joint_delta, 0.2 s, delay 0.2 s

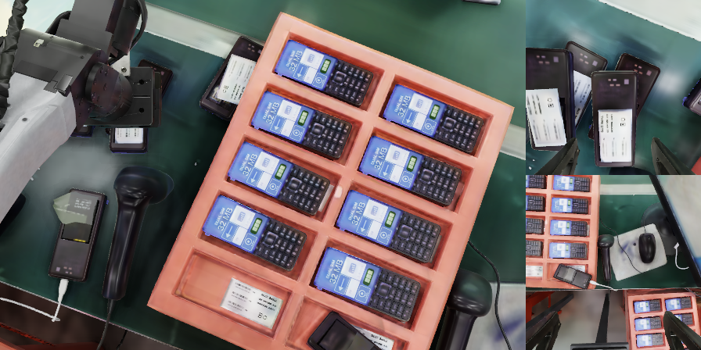R joints -13 77 98 -83 -5 -11, 277 -248 322, 48 -2 -88, -2 -100 1, 93. L joints 2 128 104 -53 -4 -17, 485 231 59, 22 8 -97, 34 -94 0, 66. Camera 282 -24 815, 23 8 -97, 34 -94 0

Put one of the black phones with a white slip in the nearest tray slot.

L497515486528500497500
